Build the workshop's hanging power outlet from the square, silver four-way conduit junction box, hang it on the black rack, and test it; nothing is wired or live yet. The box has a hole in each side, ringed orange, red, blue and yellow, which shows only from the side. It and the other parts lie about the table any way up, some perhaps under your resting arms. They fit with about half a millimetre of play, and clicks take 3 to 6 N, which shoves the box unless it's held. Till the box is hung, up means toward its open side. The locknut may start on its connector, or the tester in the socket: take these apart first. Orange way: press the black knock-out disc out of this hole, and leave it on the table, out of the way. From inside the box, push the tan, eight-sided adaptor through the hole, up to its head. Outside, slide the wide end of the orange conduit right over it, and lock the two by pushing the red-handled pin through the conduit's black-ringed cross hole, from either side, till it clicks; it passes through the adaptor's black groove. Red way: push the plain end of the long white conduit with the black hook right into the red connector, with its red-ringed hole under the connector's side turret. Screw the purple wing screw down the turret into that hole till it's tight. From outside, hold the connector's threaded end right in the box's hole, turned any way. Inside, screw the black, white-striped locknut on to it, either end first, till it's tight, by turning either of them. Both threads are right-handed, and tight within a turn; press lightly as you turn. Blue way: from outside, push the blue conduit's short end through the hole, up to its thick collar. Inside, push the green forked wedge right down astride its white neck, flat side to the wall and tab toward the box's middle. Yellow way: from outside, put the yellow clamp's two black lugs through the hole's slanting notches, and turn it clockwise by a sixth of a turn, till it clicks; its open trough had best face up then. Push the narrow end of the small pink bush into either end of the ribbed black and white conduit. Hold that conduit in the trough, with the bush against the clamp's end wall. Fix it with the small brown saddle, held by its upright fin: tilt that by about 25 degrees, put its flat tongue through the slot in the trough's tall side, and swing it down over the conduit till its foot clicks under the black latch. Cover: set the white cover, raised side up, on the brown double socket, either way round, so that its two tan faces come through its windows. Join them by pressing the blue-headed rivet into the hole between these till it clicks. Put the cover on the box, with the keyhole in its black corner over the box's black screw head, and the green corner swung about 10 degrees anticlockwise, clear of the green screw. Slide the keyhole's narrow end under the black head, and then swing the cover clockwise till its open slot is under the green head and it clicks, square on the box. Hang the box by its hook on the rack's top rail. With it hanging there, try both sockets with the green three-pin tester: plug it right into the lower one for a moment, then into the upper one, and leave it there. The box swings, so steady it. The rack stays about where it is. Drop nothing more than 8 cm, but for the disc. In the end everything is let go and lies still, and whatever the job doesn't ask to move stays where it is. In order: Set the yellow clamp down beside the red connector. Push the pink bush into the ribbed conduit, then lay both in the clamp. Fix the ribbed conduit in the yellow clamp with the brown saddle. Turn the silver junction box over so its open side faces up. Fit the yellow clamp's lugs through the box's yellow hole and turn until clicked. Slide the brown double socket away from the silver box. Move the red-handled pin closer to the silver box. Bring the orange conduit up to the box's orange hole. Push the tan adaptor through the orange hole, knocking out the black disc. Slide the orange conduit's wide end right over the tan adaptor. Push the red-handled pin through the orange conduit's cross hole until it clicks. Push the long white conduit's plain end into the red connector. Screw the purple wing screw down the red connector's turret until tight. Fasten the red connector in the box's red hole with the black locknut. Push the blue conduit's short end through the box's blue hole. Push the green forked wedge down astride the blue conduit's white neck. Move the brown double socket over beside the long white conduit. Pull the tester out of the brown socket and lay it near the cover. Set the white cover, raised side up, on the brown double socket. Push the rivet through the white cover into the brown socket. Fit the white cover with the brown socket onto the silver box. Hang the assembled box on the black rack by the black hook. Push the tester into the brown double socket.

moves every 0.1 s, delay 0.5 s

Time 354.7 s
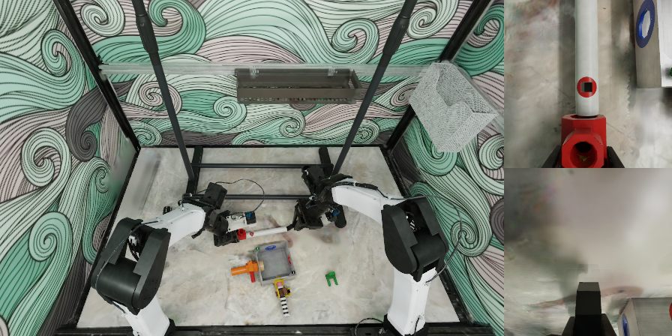C551 R541703346461592492518499402014 L492704338547588509518500402030

R499502497500500500490 L512495506502501495490
R499500502501501501490 L511497501500502495490
R499499506502502502490 L510499496498502496490
R496496506502502504490 L508502494497502497490
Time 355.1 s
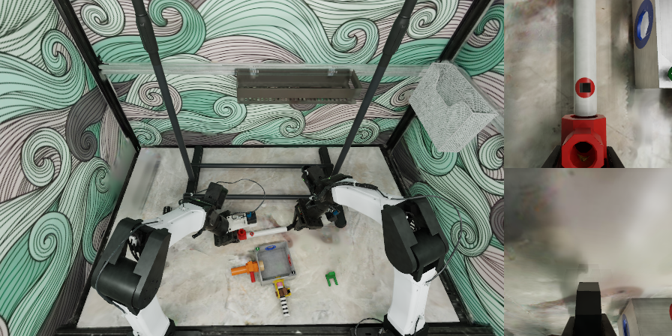C551 R541703346461592492518499402014 L492703338546588508518500402030

R494494506502502505490 L506505492496502498490
R492494503501500506490 L504505496497501498490
R490493499500499506490 L502505500498500499490
R491495495499498505490 L502503505501499498490
R492496492498498504490 L503501510503499498490
R494499491497498503490 L505498512504499497490
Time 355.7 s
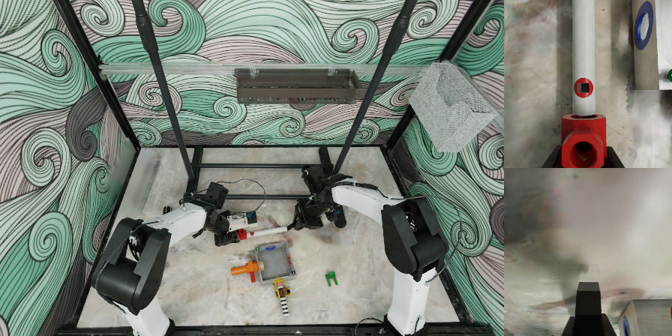C551 R541703347462592493518500402014 L492703338546588508518500402030

R497501490497498502490 L507496513504500496490
R498500493497499502490 L508497509503500496490
R499500496498500502490 L509499506502501497490
R499500496 L508499506502501497490
R499499497 L508500503501501497490
R500499499499501502490 L508502501499501498490
L505503500
R501499499 L502504500499500499490
R501500499499501501490 L500505500498499500490
L500505500
L500505500
L500505500
L500505500
L500505500
L500504500
L500503500
hold
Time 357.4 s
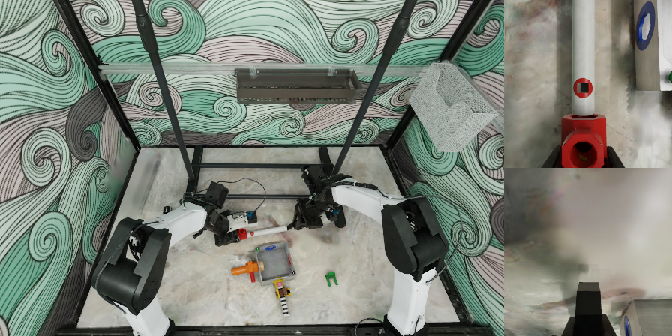C551 R541703347462592493518500402014 L492703338546588509519500402030

hold
hold
hold
hold
hold
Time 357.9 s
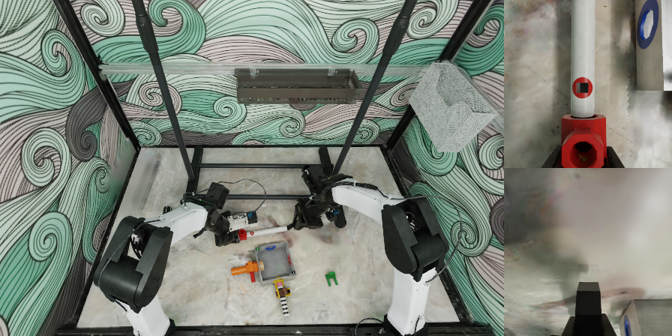C551 R541703347461592493518500402014 L492704338545589507519498402030

hold
hold
L499500500
R499499500 L497500499
R498499500 L496500499
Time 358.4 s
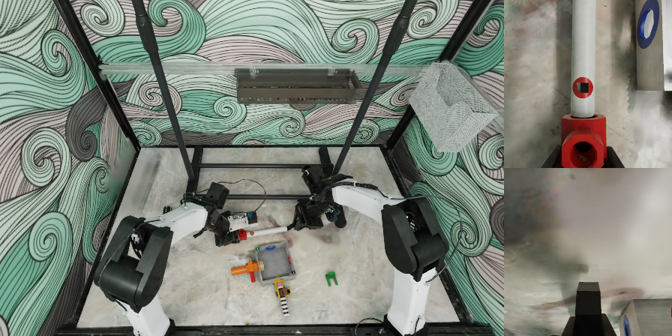C551 R541703346461592493517499401014 L492704338545589507519498402030

R498498500501499500490 L495500498
L496500498
L497500497
L497500497
L497500497
L497500497
L498500497
L498500497
L498500496
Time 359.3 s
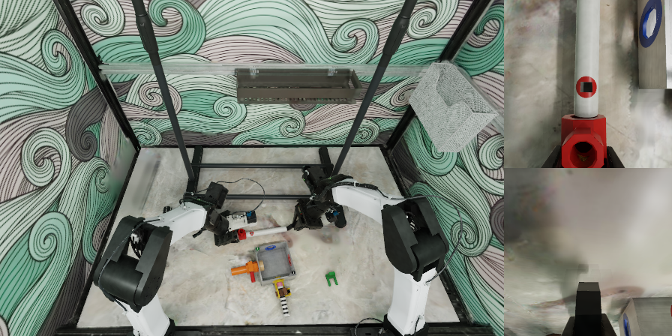C551 R541703346460591492517499401014 L491704338546589508520498402030

L498500497
L499499498
L500498500
L500498500
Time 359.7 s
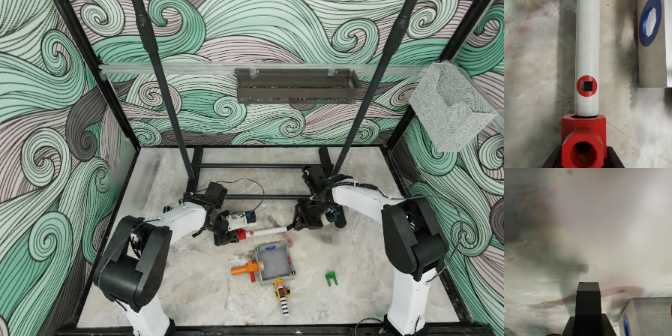C551 R541703346460591492517499401014 L491704338546588508519498402030

hold
hold
hold
hold
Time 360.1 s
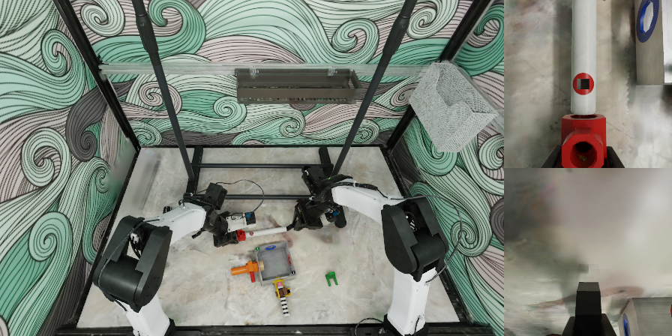C551 R541703346460592492517499402014 L491705337546589507519498402030

L502502499
L504504499500501500490
L504504499
L503503501
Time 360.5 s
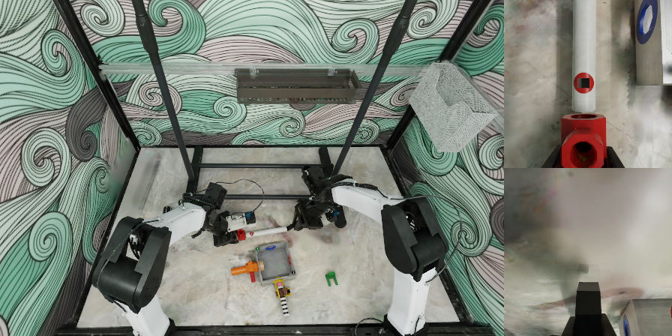C551 R541703346461592493517499402014 L491704337546588507519498402030

L502503501
L502503501
L503503501
L503502502
L503502502
L502502501
L502502500
L502502500
L501503499
L500503500
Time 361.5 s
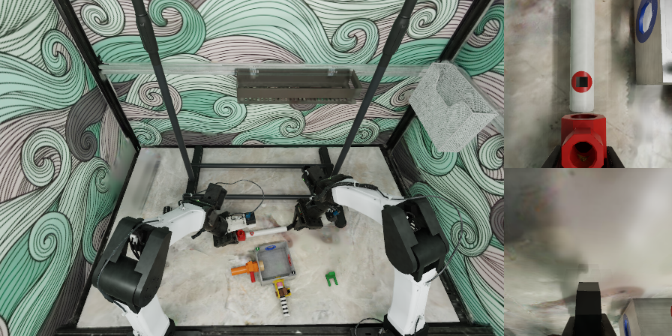C551 R541703346461592493517500402014 L491705337546588507519498402030

hold
hold
hold
hold
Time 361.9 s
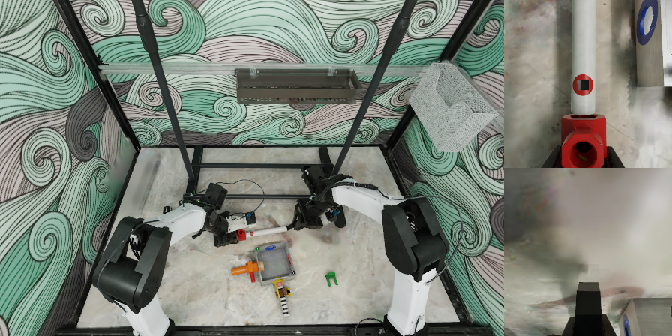C551 R541703346461592493517500402014 L491705338546588508518499402030

hold
L499499502
L498499503
L498499503
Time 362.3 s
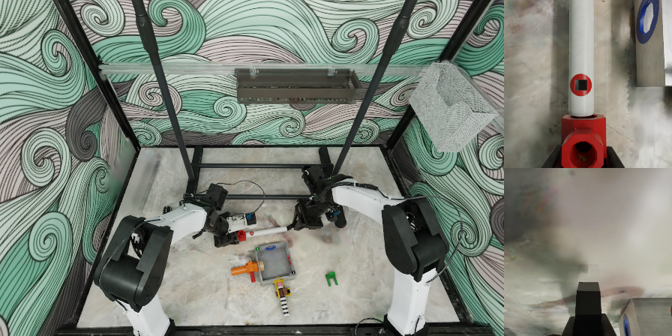C551 R541703346461592493517500402014 L491706337546588507518498402030

L499498503
L500498503
L500497503
L500498502
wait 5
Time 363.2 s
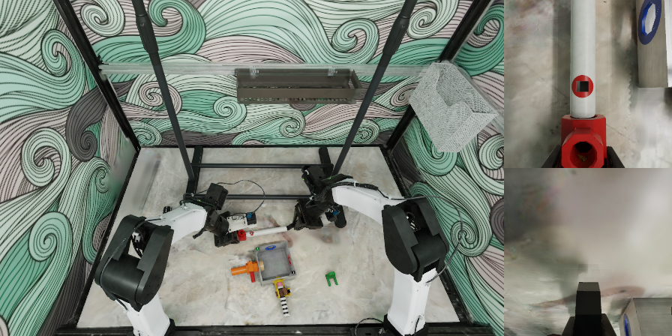C551 R541703346461592493517500402014 L492705338546588507518499402030

hold
L499499501
L498499502
L498499501
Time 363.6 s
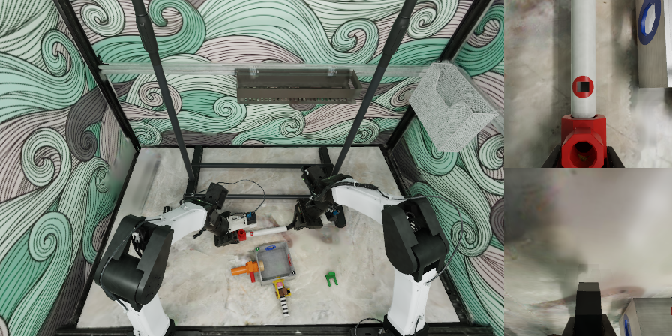C551 R541703346461592493517500402014 L492705338546588507518499402030

hold
hold
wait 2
L502500498
L503500497
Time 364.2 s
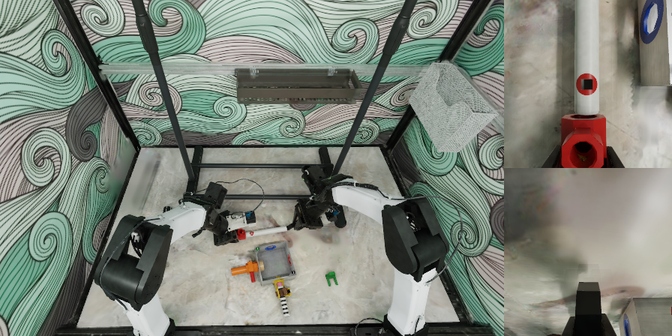C551 R541703346461592493517500402014 L491705338546588507518499402030

L503500497
L502500497
L501500497
L501500497
L501500497
L501500498
L501500498
L501500498
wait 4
L500498501
L500498501
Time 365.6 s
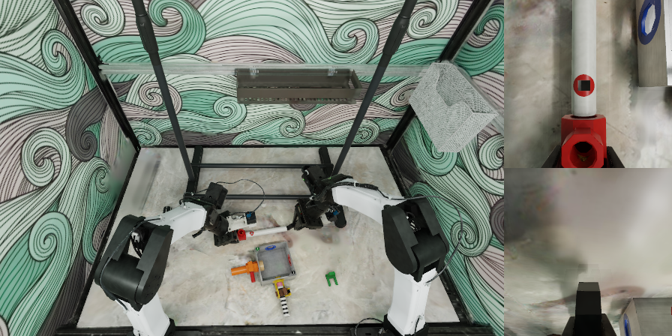C551 R541703346461592493517500402014 L491705338546588507518498402030

hold
hold
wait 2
L499500502
L499500502501500499490
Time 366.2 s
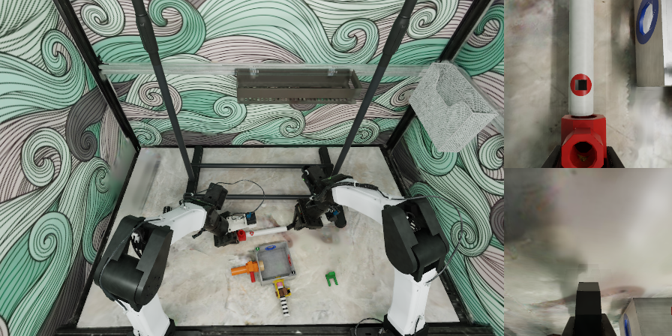C551 R541703346461592493517500402014 L491705337546588507518498402030

L499500503
L499500504
R498500499 L502499503501501498490
R497500499500499501490 L505498503501502497490
R495499499 L507497503502502496490
R494499499500499502490 L508496504502502496490
R497500503501500502490 L510495500500503495490
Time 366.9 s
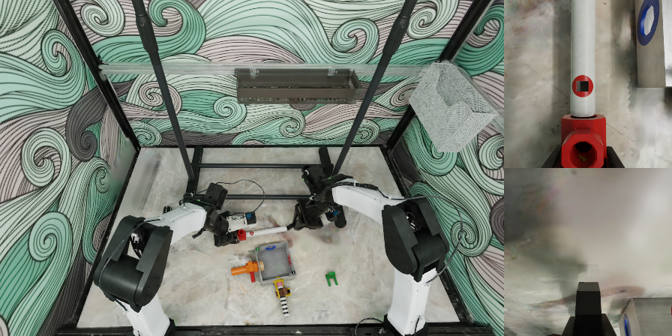C551 R541703346461592493517500402014 L491705338546588507518499402030

R499500506502502501490 L512494496499504494490
R496497508502502503490 L510498493498504495490
R493494509503502505490 L507501491496504497490
R490493505502500506490 L504502495498502498490
R487493500501498507490 L502502500499501499490
R489495496499497506490 L502499506502500498490
R490497491497496504490 L503496512505500498490
R493500490497496502490 L505493515506500496490
R498504489496497500490 L507490517507500495490
R501505493497499499490 L509490512505501495490
R504507497498500498490 L511490507503503494490
R504506497 L510491507503502495490
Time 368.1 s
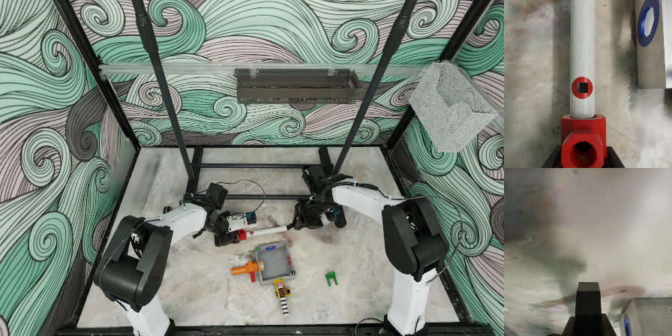C551 R541703347460592493518500402014 L492705338547588508518499402030

R503505497 L508493506503502496490
R503504498499500499490 L507495505502502497490
R503504499 L505497503501501498490
R502503500499501500490 L504499502500501499490
